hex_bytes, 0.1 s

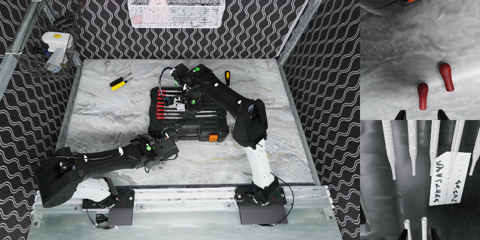R 67 821 505, 3 100 8, 0 -8 100, 20. L -90 879 289, 0 96 28, 95 9 -30, 27. Camera 944, 1 88 48, 100 -2 0

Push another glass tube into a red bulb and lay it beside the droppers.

7848188118338037F1C6E800800800800800800B1F
